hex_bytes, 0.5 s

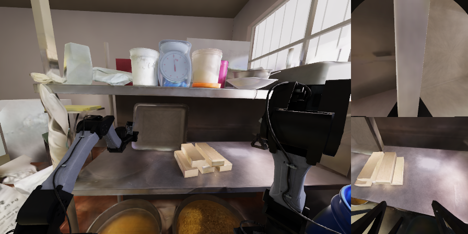R 405 218 518, -20 58 79, 97 3 22, 92. L -296 300 889, 29 -7 96, 96 0 -29, 6. Camera 424, 0 19 98, 100 -2 0

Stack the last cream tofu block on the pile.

7FF8017FB80080080000084989184E7F1893851FFF
